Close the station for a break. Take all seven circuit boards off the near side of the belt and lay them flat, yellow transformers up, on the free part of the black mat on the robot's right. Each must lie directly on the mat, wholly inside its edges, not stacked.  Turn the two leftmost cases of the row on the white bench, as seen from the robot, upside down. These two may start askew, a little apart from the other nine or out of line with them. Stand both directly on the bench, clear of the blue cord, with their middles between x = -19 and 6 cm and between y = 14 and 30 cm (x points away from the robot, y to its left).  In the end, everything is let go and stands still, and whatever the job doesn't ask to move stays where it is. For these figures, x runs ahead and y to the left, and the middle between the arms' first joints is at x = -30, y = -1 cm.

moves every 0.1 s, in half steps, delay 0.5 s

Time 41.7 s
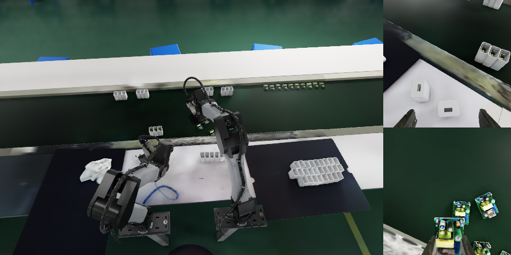C556 R506734415482592534584497554025 L444722362451558565579499561066

R576498518500500500490 L498494485485514496500
R574494516499500502490 L498494485485514494500
R576494512 L498494485485514494500
R576494512499498502490 L498492485485514494500
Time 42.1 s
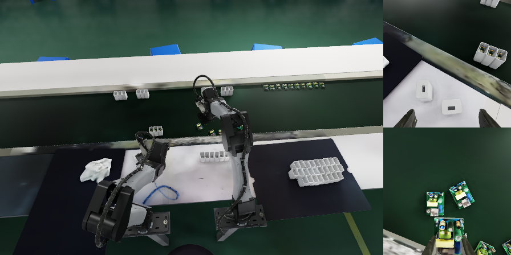C556 R518735417485593533586496551025 L443718361454561565581499558066

R575496505499498502490 L500494485485516494500
R575498505499500502490 L500494485485516494500
R574498501499500502490 L501500488487514494500
R574498501499500502490 L504502491489512495500
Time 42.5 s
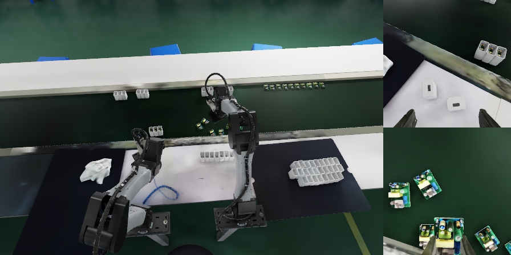C556 R532735420488594532588496547025 L441715359458564564583500555066

R575496499 L506504493491512496500
R575496497499498502490 L505502495491510496500
R576496493499498502490 L503498497493510496500
R575498491499500502490 L505496497495508497500
